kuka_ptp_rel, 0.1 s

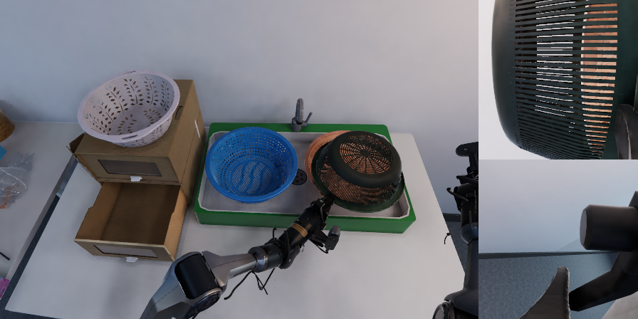R joints -24 92 -83 -50 31 11, 427 -543 319, 60 -71 -38, -29 -63 72, 67. L joints -57 129 -84 -20 -42 108, 415 -176 155, 76 -64 -3, -1 3 -100, 7. Camera -6 -2 889, 60 11 -79, 9 -99 -6

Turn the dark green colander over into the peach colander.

R: PTP_REL {A1 -0.03, A2 0.03, A3 -0.03, A4 0.01, A5 0.11, A6 0.11}
R: GRIP(66.3)
L: PTP_REL {A1 0.00, A2 0.14, A3 -0.16, A4 0.03, A5 -0.04, A6 -0.04}
L: GRIP(0.0)
